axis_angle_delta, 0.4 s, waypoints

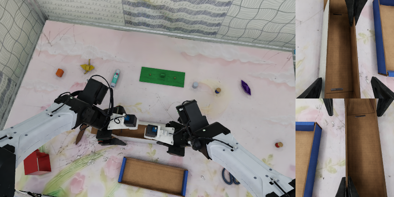R 271 -20 40, -8 59 -80, 100 2 -8, 3. L 286 108 50, -7 -64 -76, -99 -1 10, 82. Camera 150 12 767, 35 4 -94, 15 -99 1

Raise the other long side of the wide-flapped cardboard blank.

right position: -0.3 -0.1 -0.1; rotation: 0.02 -1.00 -0.07 3.0; gripper: 0.0
left position: 2.0 -0.2 -2.3; rotation: 0.01 -0.99 0.12 6.1; gripper: 8.1
